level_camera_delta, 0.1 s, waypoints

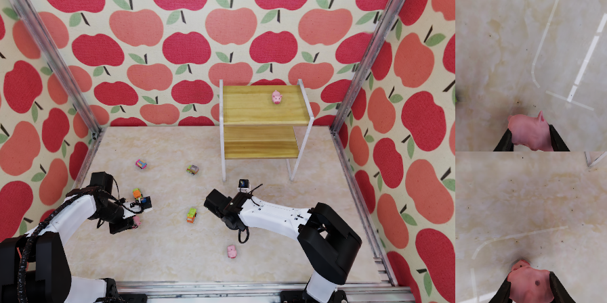R 72 813 378, 29 83 48, 96 -23 -18, 35. L -329 831 356, 28 95 15, 36 4 -93, 35. Camera 890, 0 78 63, 100 0 0

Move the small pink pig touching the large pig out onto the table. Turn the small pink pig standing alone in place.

R447498466475481504496 L506489506513497471495
